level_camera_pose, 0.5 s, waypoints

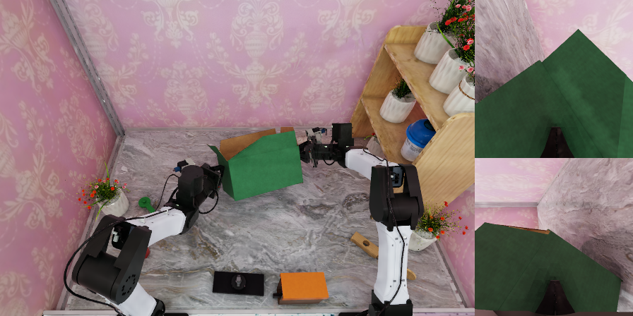R 193 778 651, -89 34 30, 33 94 -8, 0. L -56 733 543, 43 29 85, 21 -95 22, 0. Camera 891, 0 78 62, 100 0 0
R548695413411534530533594492000 L486683386543529585521405522000

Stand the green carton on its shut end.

R547679397407525527535585540000 L489680374547529583558419495000
